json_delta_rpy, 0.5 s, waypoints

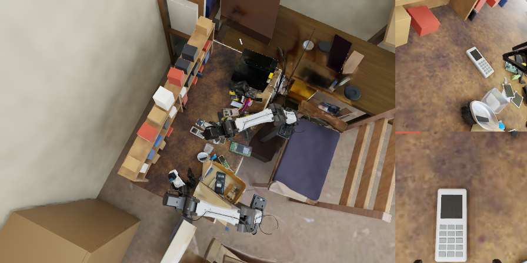R 478 -13 108, 60 -5 -80, -9 -100 -1, 53. L 475 269 214, 40 -75 -53, -64 -64 42, 73. Camera 386 287 1325, 10 -22 -97, -91 -41 0

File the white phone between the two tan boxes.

{"right": {"position": {"x": -8.6, "y": 9.3, "z": -18.0}, "rotation": {"roll": -1.3, "pitch": 2.8, "yaw": 0.4}, "grip": 0.55}, "left": {"position": {"x": -1.0, "y": -0.7, "z": 0.1}, "rotation": {"roll": 0.2, "pitch": 0.1, "yaw": 0.2}}}
